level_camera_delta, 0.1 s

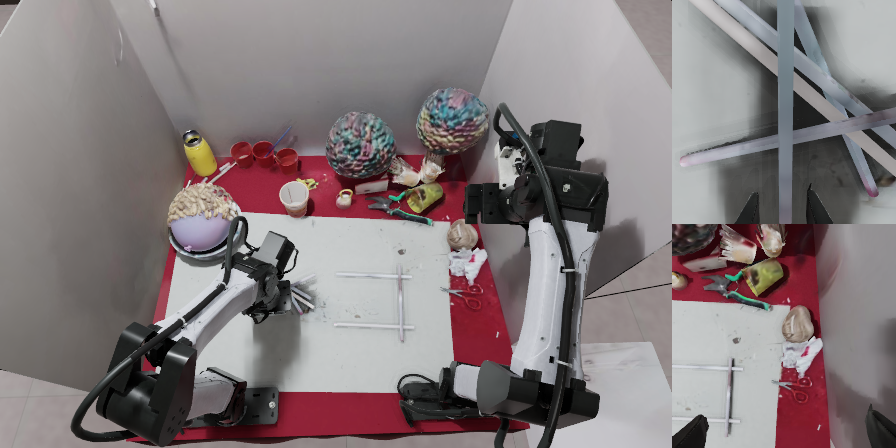R 273 624 385, 0 88 48, 100 0 0, 92. L -152 896 293, -1 99 10, 100 0 9, 26. Camera 931, -1 87 49, 100 1 0

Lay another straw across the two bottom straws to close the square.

R500500500500500500501 L500501500499499501475
